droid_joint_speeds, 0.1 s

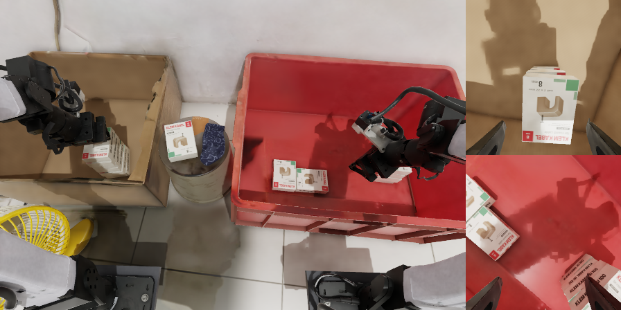R joints -21 104 47 -17 -19 -59, 326 -328 143, 36 21 -91, 64 -77 7, 84. L joints 19 104 59 -32 3 8, 342 373 178, 25 4 -97, 19 -98 1, 83. Camera 46 6 730, 43 1 -90, 3 -100 0

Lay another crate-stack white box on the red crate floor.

[-0.19, -0.11, 0.03, 0.04, 0.08, 0.51, 0.09, 0.00, 0.00, 0.00, 0.00, 0.00, 0.00, 0.09]
